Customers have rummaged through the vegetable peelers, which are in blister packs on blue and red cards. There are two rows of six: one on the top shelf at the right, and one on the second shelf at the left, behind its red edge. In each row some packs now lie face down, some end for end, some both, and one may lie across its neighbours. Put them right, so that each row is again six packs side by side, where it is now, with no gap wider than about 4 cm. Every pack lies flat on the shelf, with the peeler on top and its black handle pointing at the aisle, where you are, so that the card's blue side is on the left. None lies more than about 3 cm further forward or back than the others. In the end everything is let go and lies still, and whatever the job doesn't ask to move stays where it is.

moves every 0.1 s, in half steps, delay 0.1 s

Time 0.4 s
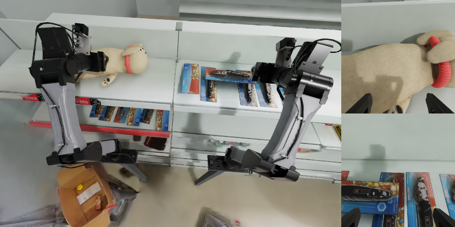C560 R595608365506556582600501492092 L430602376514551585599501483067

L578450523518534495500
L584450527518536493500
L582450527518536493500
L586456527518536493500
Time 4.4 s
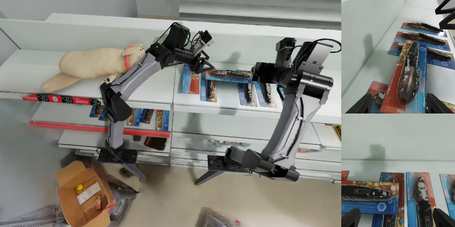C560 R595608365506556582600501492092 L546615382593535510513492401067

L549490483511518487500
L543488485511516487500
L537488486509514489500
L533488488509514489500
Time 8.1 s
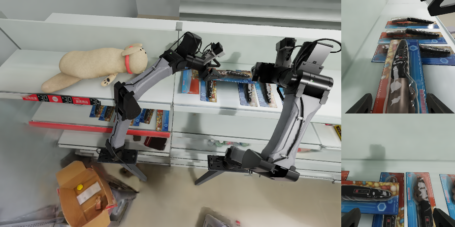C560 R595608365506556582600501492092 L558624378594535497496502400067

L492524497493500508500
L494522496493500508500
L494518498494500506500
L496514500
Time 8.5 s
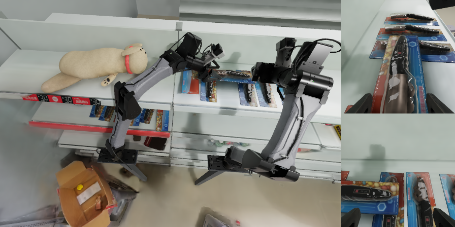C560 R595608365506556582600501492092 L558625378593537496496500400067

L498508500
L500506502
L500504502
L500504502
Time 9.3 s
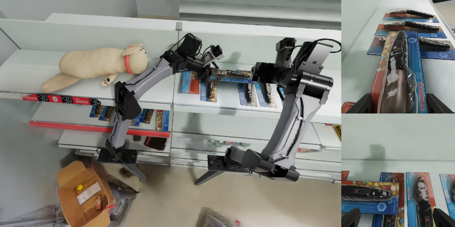C560 R595608365506556582600501492092 L557627378592539495496498400067

L502496502500498498500
L502492504498496496500
L502494504
L500492502
L498492502496498498460
L498490500496498500460
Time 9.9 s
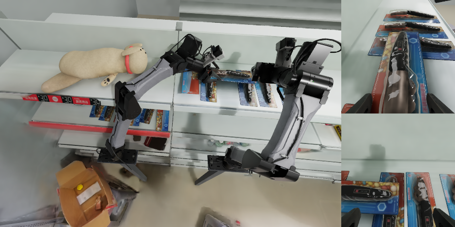C560 R595608365506556582600501492092 L558627378593537495495499400050

L496494500496496500460
L498494500496496500460
L498494500496496500460
R484482493509490491500 L492470502498496496490
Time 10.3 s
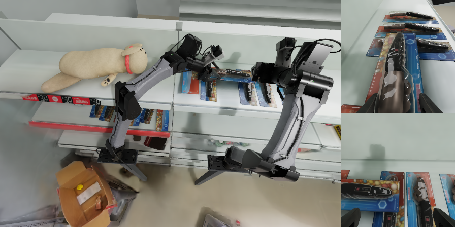C560 R595608365506556582600501492092 L558627378593537495495498400050

R469464486519478485500 L486446503497496490490
R455448479527468478500 L482422501499498486490
R444436477534462472500 L480398499503500480490
R443436484536460470500 L476392500517502477490
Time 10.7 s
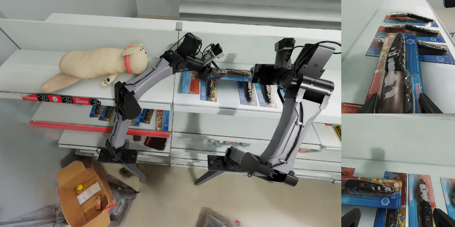C560 R592604362503552586600496499092 L557624378593536495497494400050

R443444490534458468500 L472406498527502478490
R448450497534458466500 L468422494541504481490
R450454499534458464500 L461416488555504479490
R450456499534456462500 L455400489567504476490
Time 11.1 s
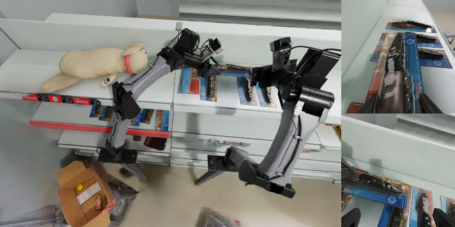C560 R586598360494539592597481514092 L555621378594534496497497400050

R450456499534456462500 L453388491576504471490
R450458499536458460500 L454384495580502471490
R450462497536458460500 L454394497582500473490
R450464495536460460500 L454400497581498475490
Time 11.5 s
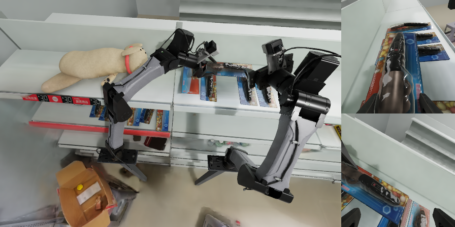C560 R580594360484530594589463527092 L550616376595530500493520402050

R449462493538460460500 L454404497581498475490
R449466493538460460500 L452402495581496475490
R449470491538460460500 L449402493583496475490
R449472491538460460500 L449400491583494475490
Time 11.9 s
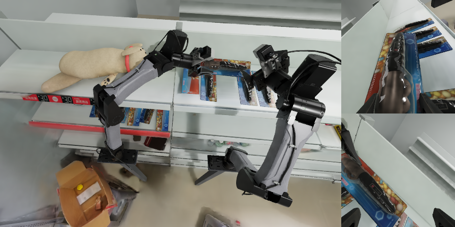C560 R574592359471520594573442535092 L545612374597525506493548412050

R449474489538460460500 L447400491583494477490
R449476487540460459500 L447402491583494477490
R449478485540462459500 L445406491583492477490
R449482483540462459500 L443412490581492479490
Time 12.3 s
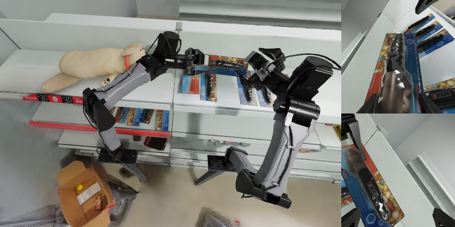C560 R569590359460513591558427536092 L540608372598519510494568427050

R451482481540462459500 L443414490581490479490
R453486481542464461500 L441414490583490479490
R455490481542464461500 L441414488583488479490
R455496481542464461500 L441416486583488479490
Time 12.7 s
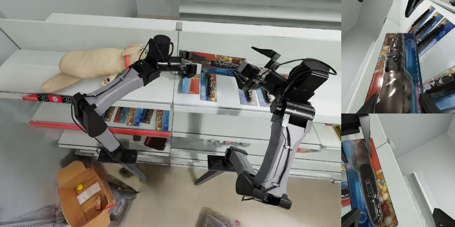C560 R563590357448507585538413531092 L534606370598513515497585448050

R457496481542464463500 L441416484581488479490
R465496484530472472500 L451420489565488480490
R469498486529474476500 L453422489561488480490
R473500486527476478500 L455426489559488482490
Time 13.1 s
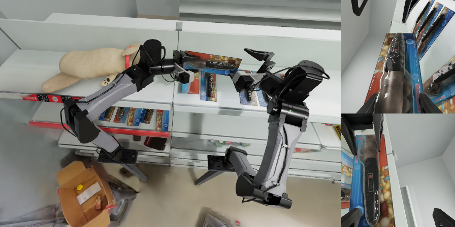C560 R559590356438503579521404520092 L528604368598505518500596471050

R475506490525478478500 L453432489557488482490
R479506491519482483500 L457432491549488483490
R482506493517484485500 L466432494541490483490
R484512497517484485500 L470434494535490484490
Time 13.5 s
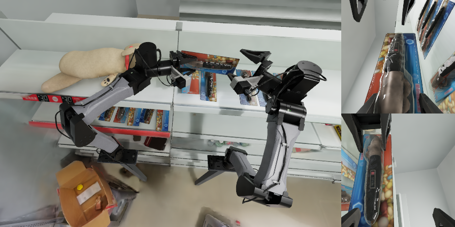C560 R556590355432501573510401510092 L525602367598500520502599487050

R484516499517482485500 L472438496531490484490
R484518501517482485500 L472442496527490486490
R486512499515484485500 L472442496527490486490
R488510499511488489500 L472442496525490484490
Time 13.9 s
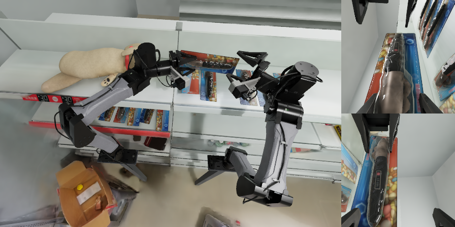C560 R555592355429501570503400504092 L525602367598499520503600490050

R492508499506490494500 L472442496523492485490
R492506499504492498500 L474442496521492485490
R494508498500494500500 L478446495519492487490
R494508500 L486462495513494491490
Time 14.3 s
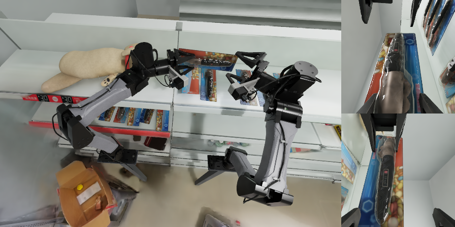C560 R554592355427500568499400500092 L523598367597495522506600496050

R496506498 L494482500508498496490
R498504498
L504506504
L504508504
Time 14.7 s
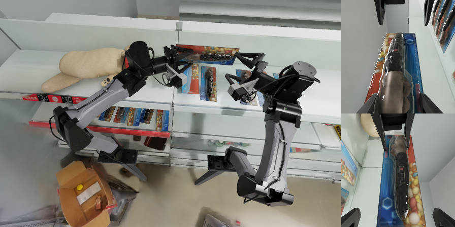C560 R554593355425500566500400500092 L521593366597490524510599502050

L504508502
L504508502
L504508502
L504508502
L504508502
L504508502
L504508502
L504506502
L504506502
L502504500
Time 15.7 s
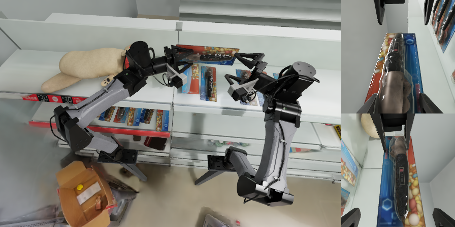C560 R554593355425500566500400500092 L521594367597490524510600502050

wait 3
R500500504500502498500 L507500488
R502498508500506498500 L517500477500504500490
R505498510502508498500 L522500469500506502490
R505498510502508498500 L524502466502506502490
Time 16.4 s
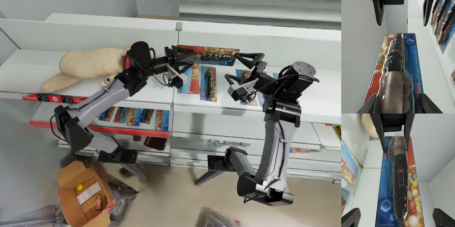C560 R554593355425500566499400500092 L523594365597490522509600501050

R505498510502510498500 L520500473
R507496512502510498500 L515500481502500500490
R507496512502510498500 L513500483502500500490
R509496511502512498500 L511500483
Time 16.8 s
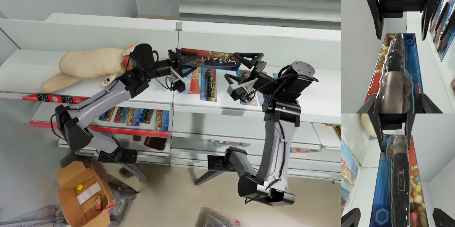C560 R554593356426501567499400500092 L525595361598491519509600501050

R507496512502512498500 L513500483502500500490
R507496512502510498500 L511500485
R507496510502510498500 L509500489
R506496508502508498500 L505500492
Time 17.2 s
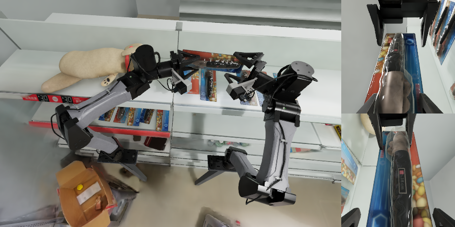C560 R554593357427501568499400500092 L527595359598491517509600501050

R506496508502508498500 L504500496
R506496506502506498500 L502500498
R506496506502506500460
R504496504502506500460
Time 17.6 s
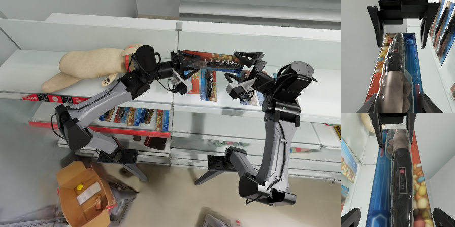C560 R554593357428501569499400500083 L527595359598491517509600501050

R502496502502504500460
R502498502500504500460 L502498496
R502498502500502500460 L502498496
R502498502500502500460 L502498496
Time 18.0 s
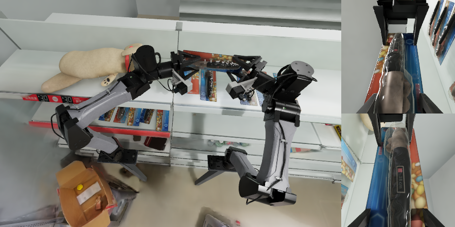C560 R554593357429500570498400499062 L527595359598491518509600501050

L502498496
L502498496
L500498496
L500498496
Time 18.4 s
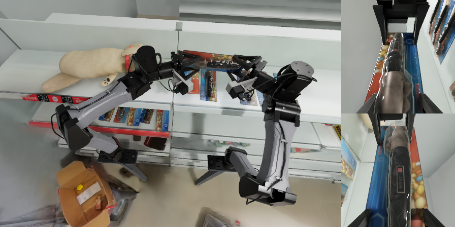C560 R555593358429500571498400499062 L527595359598491519509600501050

L500498496
L500498496
L500498496
L500498496
L500498496
L500498496
L500498496
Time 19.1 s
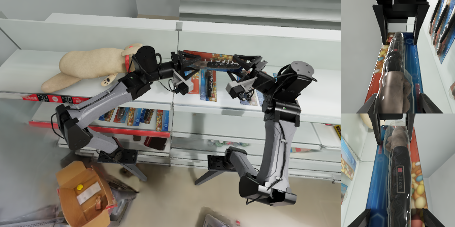C560 R555593358430500571498400498062 L527595359598491520509600502050

L500498496
L500498496
L500500496500502502522
L500500496500502502522
L500500498500502502520
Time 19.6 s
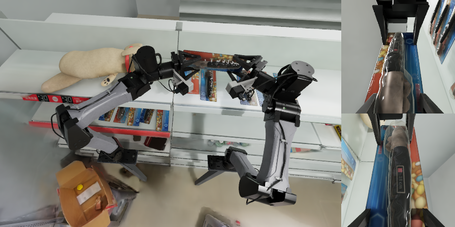C560 R555593358430500571498400498062 L527595359598491519509600503060

L496500504
L494500506
L494500506
L466502498496500500522
